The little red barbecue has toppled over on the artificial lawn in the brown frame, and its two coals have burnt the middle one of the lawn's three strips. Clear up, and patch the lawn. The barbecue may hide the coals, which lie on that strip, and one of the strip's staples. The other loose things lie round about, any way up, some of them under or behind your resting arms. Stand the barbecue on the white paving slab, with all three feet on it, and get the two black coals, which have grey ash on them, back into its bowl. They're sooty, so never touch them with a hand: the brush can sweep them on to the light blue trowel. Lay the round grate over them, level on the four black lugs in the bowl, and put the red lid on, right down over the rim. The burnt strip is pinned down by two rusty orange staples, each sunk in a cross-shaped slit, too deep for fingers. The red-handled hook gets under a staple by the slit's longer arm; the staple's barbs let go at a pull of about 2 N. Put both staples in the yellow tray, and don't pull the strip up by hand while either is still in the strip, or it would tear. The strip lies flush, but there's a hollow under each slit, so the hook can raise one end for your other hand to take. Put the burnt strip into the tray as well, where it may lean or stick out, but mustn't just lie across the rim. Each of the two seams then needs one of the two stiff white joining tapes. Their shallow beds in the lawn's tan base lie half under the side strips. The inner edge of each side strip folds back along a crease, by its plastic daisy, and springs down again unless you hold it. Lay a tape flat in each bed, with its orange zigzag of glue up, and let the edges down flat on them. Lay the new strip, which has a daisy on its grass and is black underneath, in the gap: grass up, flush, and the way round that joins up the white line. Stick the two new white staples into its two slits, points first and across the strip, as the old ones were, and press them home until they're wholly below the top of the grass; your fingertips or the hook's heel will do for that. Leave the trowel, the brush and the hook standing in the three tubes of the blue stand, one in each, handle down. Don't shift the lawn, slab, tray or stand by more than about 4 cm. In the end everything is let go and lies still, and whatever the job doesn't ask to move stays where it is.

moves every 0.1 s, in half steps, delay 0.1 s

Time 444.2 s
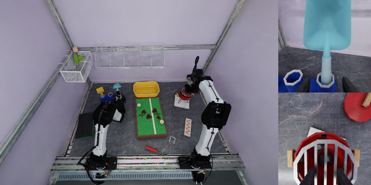C550 R599685400499592540600499505032 L452697408474502596597501526047

R501498504
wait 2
R502508503498500501500
R501516502496500501500
R501524502
R503526501493500500500
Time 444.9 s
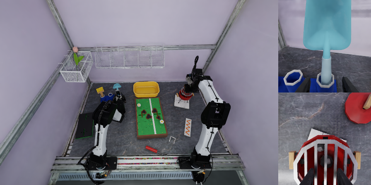C550 R598685401498592540600499506032 L452697408474502596597501526047

R502520499
R502520499
R502518496496500501500
R502518496
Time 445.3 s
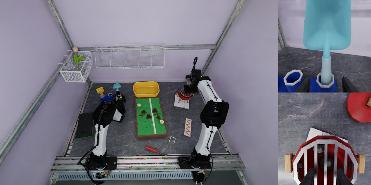C550 R598688402498593538600500506032 L452697408474502596597501526047

R502524496493500500500
R502528496493500500500
R502528496491500501500
R502518496494500499500
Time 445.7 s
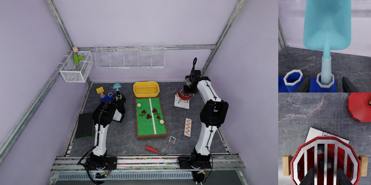C550 R598690402498593536600500506032 L452697408474502596597501526047

R501508494
R503502493
R503502493
R503502493
R503502493
R503502493
R503502493
R503502493
R503502493
R503502493
R504502495
R502500496
R502500496497500499514
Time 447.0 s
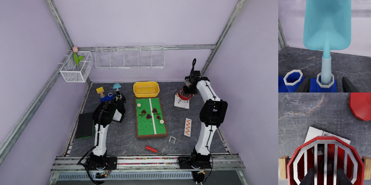C550 R598692402498594535600500506032 L452697408474502596597501526047

R502500496497500499505
R502500496
R502500496497502499495
R502500496
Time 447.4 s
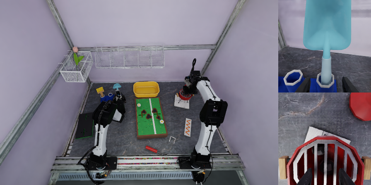C550 R598692402498594535600500506037 L452697408474502596597501526047

R502500496
hold
hold
hold
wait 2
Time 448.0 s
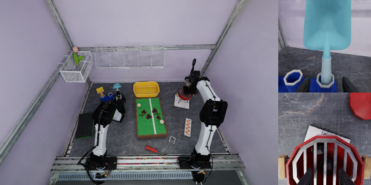C550 R599692401498594534600500506036 L452697408474502596597501526047

hold
hold
hold
hold
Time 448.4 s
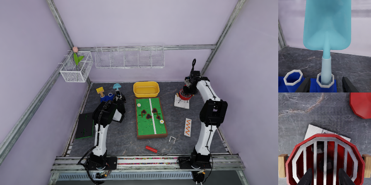C550 R599692401498594533600500506036 L452697408474502596597501526047

hold
R499490488496500501500
R496484473487500502500
R498464472488500501500
R500452476490500500500
R512444507504500495500
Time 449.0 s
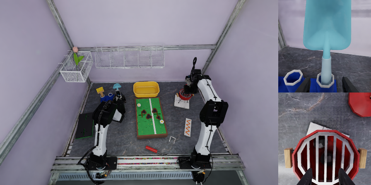C550 R598687399498595532600500506036 L452697408474502596597501526047

R519440535518502490500
R530444562530502487500
R538450578538504484500
R548460588540506485500
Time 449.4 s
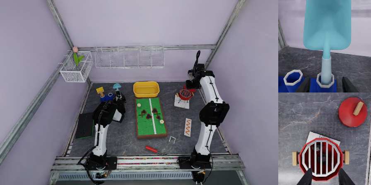C550 R600675404502591542600496504036 L452697408474502596597501526047

R557466594543506485500
R554474584537506487500
R562484581535508488506
R568492582537508490506
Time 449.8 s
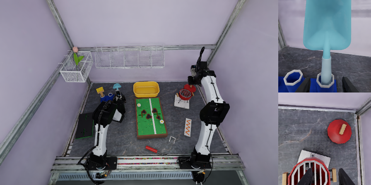C550 R607670415508582557600490499037 L452697408474502596597501526047

R564496577535508491500
R571512573532510493500
R570532568528510498500
R562540559522510500500
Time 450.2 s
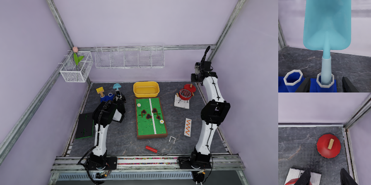C550 R617669424514572568599488492042 L452697408474502596597501526047

R561554555519512504508
R560556553518514509508
R551552547518512509500
R547562548518514512500
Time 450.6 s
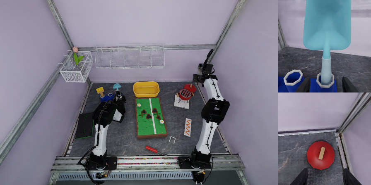C550 R626676431519567572598490484049 L452697408474502596597501526047

R541564547516514513500
R528554541515512512500
R513556537510508510500
R502548532508506509500
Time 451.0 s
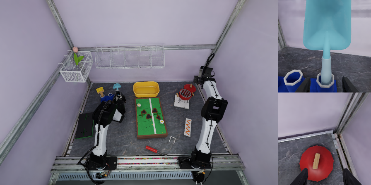C550 R632685435521565573597495476049 L452697408474502596597501526047

R496538529510504508500
R492530524509502506500
R487524521508500504500
R482528517
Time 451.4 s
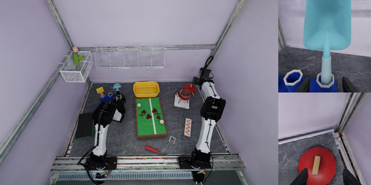C550 R633690438521565573596499473049 L452697408474502596597501526047

R478536515499498503500
R476542511
R482536510
R486532507
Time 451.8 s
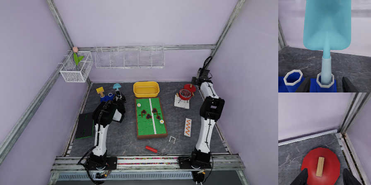C550 R630692439520565574596500474049 L452697408474502596597501526047

R487532506498498501500
R489534505
R492532506
R492532506
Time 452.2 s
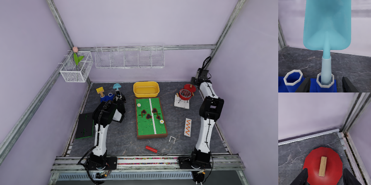C550 R629692439519565574597501474049 L452697408474502596597501526047

R493532504
R493530504
R493530504
R493530504
R493530504
R493530504
R493530504
R493530504
R493528504
R496518505
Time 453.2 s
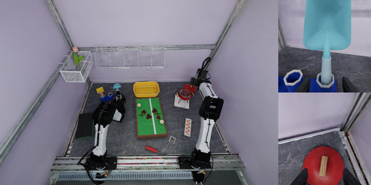C550 R628695439519565573597501474049 L452697408474502596597501526047

R498504504
R501494504
R502490503
R501492502
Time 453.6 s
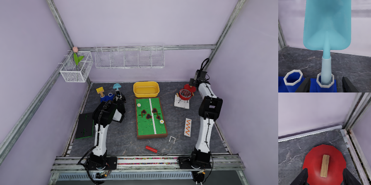C550 R628697439519566573597501475049 L452697408474502596597501526047

R501492502
R501492502
R501492502
R501492502
R501492502
R501492502
R502506503500500500500
R502518506498500501500
R502538511494500502500
R503548512492500503500
R503536512494500502500
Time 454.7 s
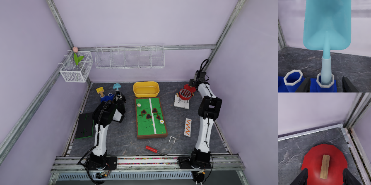C550 R628701440518567572597501475049 L452697408474502596597501526047

R503524508494500502500
R504510507
R504502507498502501500
R503506505
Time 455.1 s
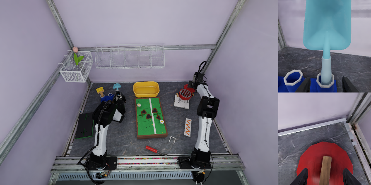C550 R628707441518570569597501475049 L452697408474502596597501526047

R503510505496502501500
R502512503
R501512502
R501508502
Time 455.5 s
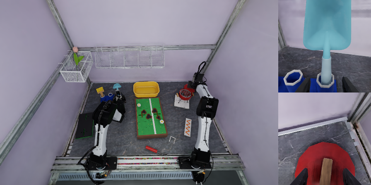C550 R628710442518570569597501474049 L452697408474502596597501526047

R501508502496500501500
R501504502
hold
R500496500
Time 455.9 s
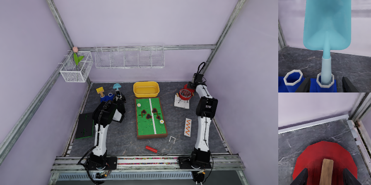C550 R628712442517571568597501474049 L452697408474502596597501526047

R501492502
R501492502
R502494499
R500496500
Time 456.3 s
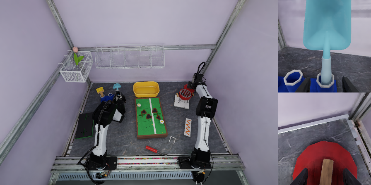C550 R628712443517572568597501474049 L452697408474502596597501526047

R500496500
R502496499
R502496499
R502496499
R502496499
R500496500
R500494500
R501496502
R500498500
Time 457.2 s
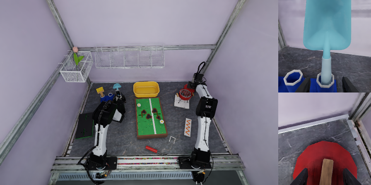C550 R628712443517572567597501474049 L452697408474502596597501526047

R500498500500500500492
R502498499500500500492
R500498500500500500484
R500498500500500500484
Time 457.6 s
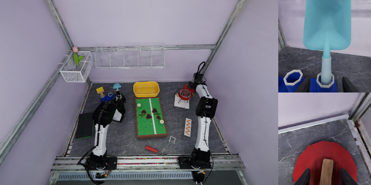C550 R628711443517572567597501474039 L452697408474502596597501526047

R500498500500500500484
R500498500500500500484
R500498500500500500485
R500498500500500500488
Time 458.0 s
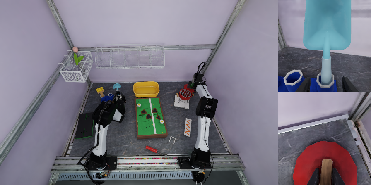C550 R629711443517572567597501474016 L452697408474502596597501526047

R500498500500500500490
R500498500500500500495
R500498500500500500495
R500498500500500500495
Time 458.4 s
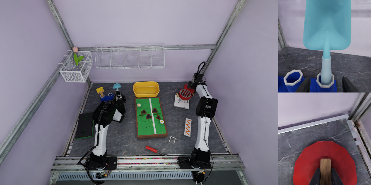C550 R629711443518572567597501474014 L452697408474502596597501526047

hold
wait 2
R500486500
R500472500504500499490
R501450502509500499490
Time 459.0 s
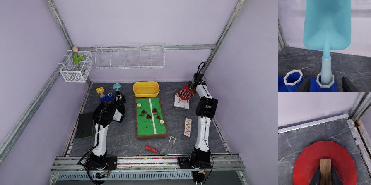C550 R628711442517572567597501474014 L452697408474502596597501526047

R501428502512500497490
R501404502517500496490
R501382502520500494490
R501360502523500494490
R502348503525500495490
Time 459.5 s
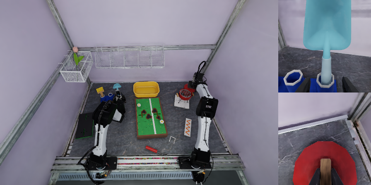C550 R628708442518572568597501474014 L452697408474502596597501526047

R494348492523502494490
R488348482521502495490
R469338458519506497490
R455334437516508499490
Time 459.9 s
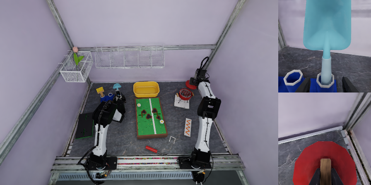C550 R628695441519568571596501474014 L452697408474502596597501526047

R465368449513508498490
R460374440514510500490
R458388427512514499490
R454412411506516501490
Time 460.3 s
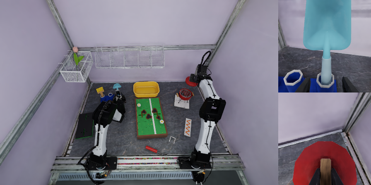C550 R620679433520566573596502471014 L452697408474502596597501526047

R453406416510516500490
R456408421513516501490
R478428442513514501490
R478448440512514499490
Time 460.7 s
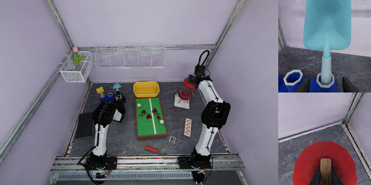C550 R611670421523566571594503467014 L452697408474502596597501526047

R476464432510514500490
R472470430509514499490
R466462436514514500490
R472458444517514500490
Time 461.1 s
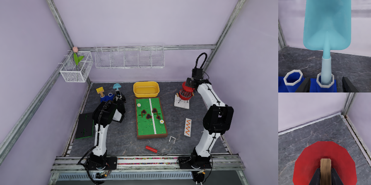C550 R605671411525569568593503463014 L452697408474502596597501526047

R482464452517514500490
R490472463516512499490
R494478473516512499490
R496482476514510500490
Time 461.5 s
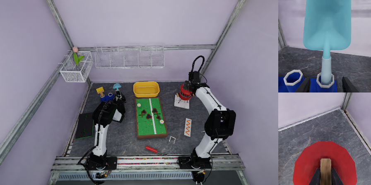C550 R600672404527569567591503460014 L452697408474502596597501526047

R500474483516508499490
R503472491515508497490
R507470496515506497490
R506474498513506498490
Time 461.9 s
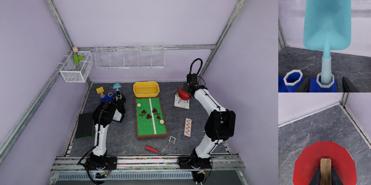C550 R598675402529569566591503458014 L452697408474502596597501526047

R506482498511504498490
R508482497511504498490
R506488498508504497490
R506492498506504498490
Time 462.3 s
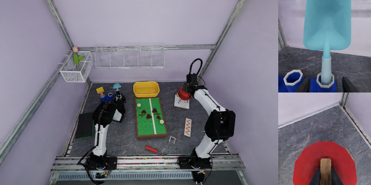C550 R598675402529569566590503457014 L452697408474502596597501526047

R506490498508504497490
R506490498508504497490
R506490498508504497490
R506490498506502498490
R504488499508502497490
R504488499508502497490
R504488499508502497490
R506490498506502498490
R506490498506502498490
R504488499506502498490
R504486499506502498490
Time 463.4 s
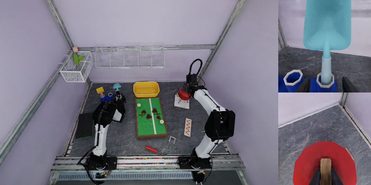C550 R599676402529569566590503457014 L452697408474502596597501526047

R504486499506502498490
R504486499506502498490
R507486500506504498490
R510486500506504498490
R509486499506504498490
R507488500
R507488500
R506488498
R506488498
R506488498
R506490498
R506488498
R506490498
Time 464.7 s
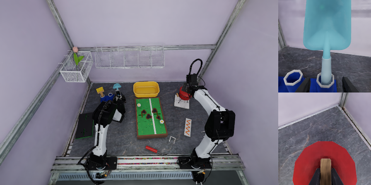C550 R599675402530568567590503456014 L452697408474502596597501526047

R505490497
R505490497
R505490497
R505488497
R506488498
R503488498
R503488498
R504496499502502499490
R504504499499500498490
R503512501497500499490
R504520502494500499490
R504520502
R502526503494500499490
R502532503493500500490
R503536505492500498490
R503538505490500500490
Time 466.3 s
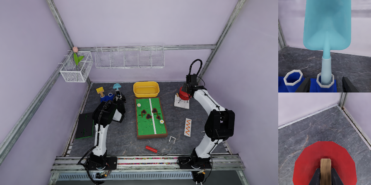C550 R599677402531568566590503455014 L452697408474502596597501526047

R502538503490500500490
R502532503492500498490
R504524502494500499490
R504520502
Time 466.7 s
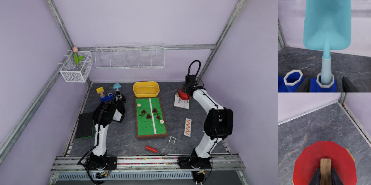C550 R599680402531570564590501455014 L452697408474502596597501526047

R504518502
R504518502
R503518501
R503518501
R504518502
R504518502
R504518502
R503518501
R503518501
R503518501
R503516501
R503514501
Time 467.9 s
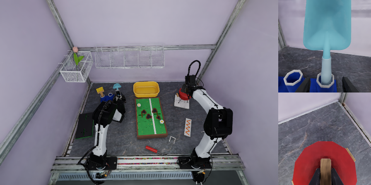C550 R599680403531570564590501455014 L452697408474502596597501526047

R503514501
R503514501
R503514501
R503514501
R503514501
R503512501
R500508500
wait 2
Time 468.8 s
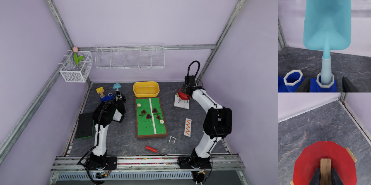C550 R599682403531571563590501455014 L452697408474502596597501526047

R502502499498500501524
R502502499498500501524
R499502498498500501518
hold
hold
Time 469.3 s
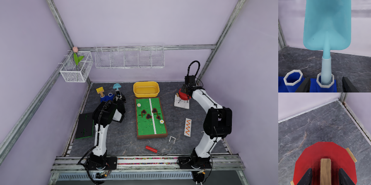C550 R599682403531571564590501455036 L452697408474502596597501526047

hold
R499490498
R499476498
R499454496
R497432495
R492430481
R486434466
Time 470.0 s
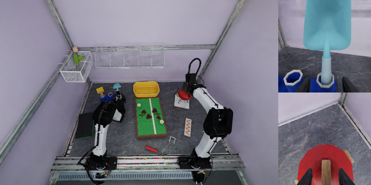C550 R599676404531570564590501455036 L452697408474502596597501526047

R476452444493494497500
R461448432494488499500
R447450422496478498500
R442470414492470496500
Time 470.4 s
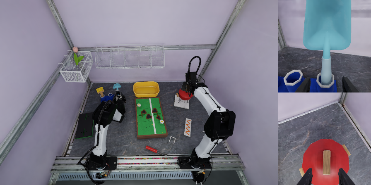C550 R596671398530572563591499458036 L452697408474502596597501526047

R444492417488468496500
R441504419485464496500
R436508420486464497500
R437506417488462496500
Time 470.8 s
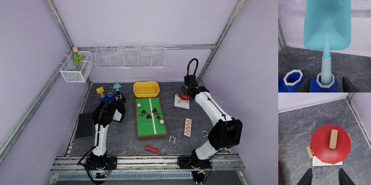C550 R588670387523574563596495471036 L452697408474502596597501526047

R434504417489462498505
R437502417489462498505
R438506419489462498500
R437512417486462497500
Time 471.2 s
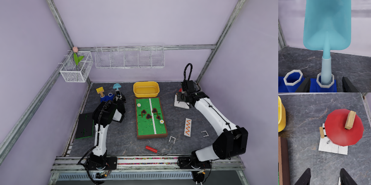C550 R578672376513577563599492489041 L452697408474502596597501526047

R437514415486462497500
R440516415486462497500
R442516414486462497505
R442518414485462496505
